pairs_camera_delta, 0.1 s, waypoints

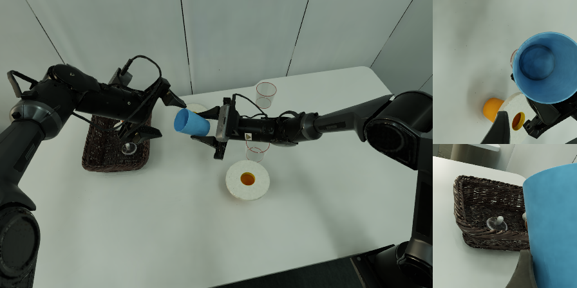R -49 -46 667, -94 -8 32, 16 -96 22, 55. L -111 -59 570, 58 11 80, 65 -66 -38, 89. Camera 711, 0 -56 -83

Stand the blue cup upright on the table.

R: position x=+4 y=-3 z=-7 rotation rx=+0.3 ry=-0.9 rz=+0.6 grip=-13 | L: position x=-2 y=-9 z=+5 rotation rx=+0.8 ry=-0.5 rz=-0.5 grip=+1
